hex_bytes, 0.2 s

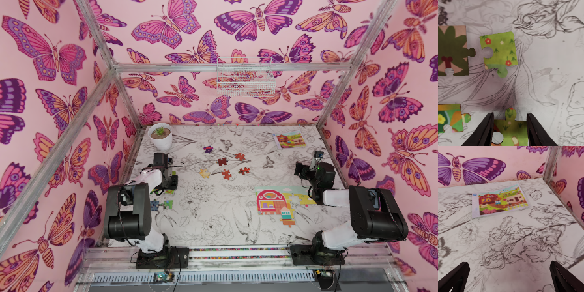R 438 785 524, 12 42 90, 99 3 -14, 92. L -235 845 442, 1 95 32, 100 -1 -2, 39. Camera 879, 0 77 63, 100 0 0

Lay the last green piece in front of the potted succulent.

8008008008008008000007D17E383D80B8077E09FB
